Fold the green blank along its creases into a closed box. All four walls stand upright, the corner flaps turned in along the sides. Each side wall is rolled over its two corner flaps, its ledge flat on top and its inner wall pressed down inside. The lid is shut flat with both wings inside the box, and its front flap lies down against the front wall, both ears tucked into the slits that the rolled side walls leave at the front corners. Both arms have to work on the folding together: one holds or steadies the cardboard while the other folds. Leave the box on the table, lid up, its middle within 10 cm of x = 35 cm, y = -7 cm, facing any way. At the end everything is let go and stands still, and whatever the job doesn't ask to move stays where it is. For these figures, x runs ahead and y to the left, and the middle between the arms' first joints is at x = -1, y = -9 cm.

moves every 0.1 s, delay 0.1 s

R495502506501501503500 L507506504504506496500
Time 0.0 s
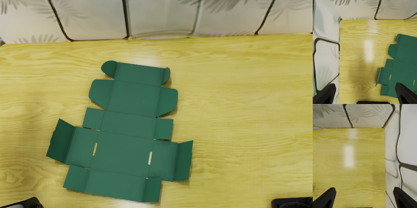C566 R605584324498588547600500503092 L426586312497590544600501506092

R490505512503502506500 L514513508509511493500
R482513516502501508500 L520530500509514489500
R475518518501500510500 L522537492511516487500
R469520518500498511495 L521542485510515487494
R469521519499497512495 L521544484509515487494
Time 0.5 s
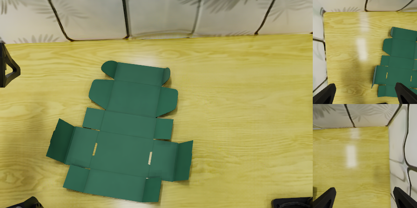C566 R601590326495589546600505502091 L430601309511590543599489497091

R469522518498497512489 L520546485509515487488
R469523518498497512492 L519547485508515487491
R468523516498497512487 L518549483507514488486
R468523516498497512491 L518550482507513488490
R468523515498497511487 L516543482504509489486
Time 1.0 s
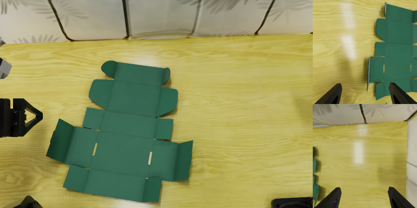C566 R592600331484590540599515504073 L436626298532587539595471487071

R468524514497496511491 L513535483502505490490
R473521509497496509487 L509517490501502493486
R478518506496497507491 L506507492499499495490
R485511501497497504487 L505499497500500496490
R490507498497497503491 L505498498500500496494
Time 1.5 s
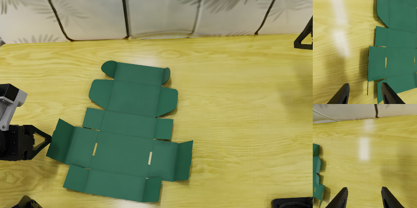C566 R584610334477591534597522507052 L438639291539585535592463487049

R493504497498498503490 L505498498500500496500
R493503497498498503495 L506498498500500496500
R493502498498498503500 L506498498500500496500
R493502498498499503500 L506498498500500496500
R493502498498499503500 L505498498500500497500
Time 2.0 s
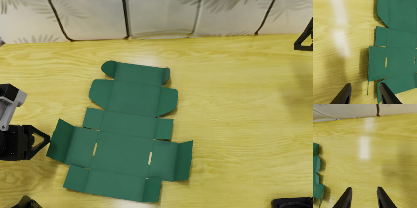C566 R584611334477592533597522507041 L438639291539585535592463487045

R493501498499498503500 L504498498
R494501498499498502500 L504499498
R495501498 L503499498
R496501498 L502499497
R498501498 L502500497
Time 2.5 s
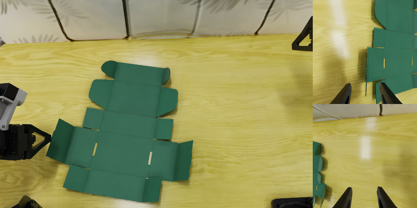C566 R583611334475591532597524508041 L439639291541584536591461486045

L502500497
L501500498
hold
hold
hold
